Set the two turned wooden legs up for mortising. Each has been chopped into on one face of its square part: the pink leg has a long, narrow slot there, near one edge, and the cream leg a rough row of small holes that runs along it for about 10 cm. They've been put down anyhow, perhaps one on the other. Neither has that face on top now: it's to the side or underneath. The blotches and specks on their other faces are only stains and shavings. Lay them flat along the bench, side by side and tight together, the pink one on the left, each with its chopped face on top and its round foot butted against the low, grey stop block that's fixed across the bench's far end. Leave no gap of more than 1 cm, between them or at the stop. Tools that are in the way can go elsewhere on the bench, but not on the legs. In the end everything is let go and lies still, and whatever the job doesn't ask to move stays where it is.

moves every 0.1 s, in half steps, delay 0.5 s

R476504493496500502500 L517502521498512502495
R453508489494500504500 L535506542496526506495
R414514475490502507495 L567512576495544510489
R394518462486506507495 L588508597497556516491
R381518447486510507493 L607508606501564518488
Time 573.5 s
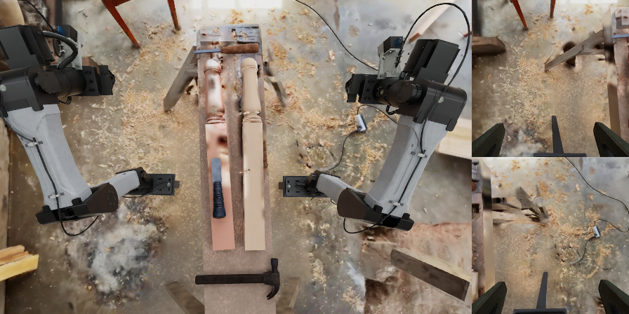C584 R589656316501588547600500498092 L411657319501588547600498501092

R382516441488514507496 L613512605503566520492
R386520435488516507495 L618520599505566520489
R388522435488516507500 L622526595507564520493
R390526431486516507495 L624532589509564519490
R390528431484516507500 L625536585511564517493
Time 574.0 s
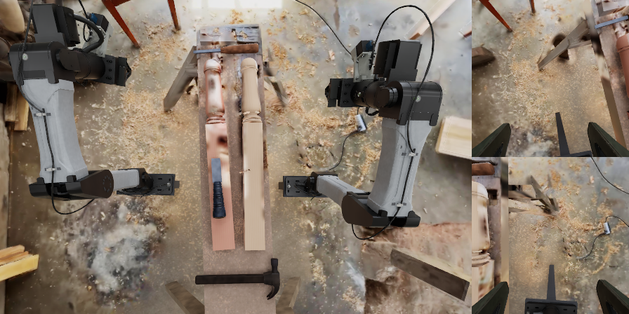C584 R572659313495592540600503506087 L423662330509592539597501475078

R391532428482516505495 L627542580515562517491
R389532427482514503500 L631544576517562515494
R393526420484514501500 L632550568517562515492
R393520418486514501500 L634554566519560513494
R393510416490514503495 L634560558521560513492
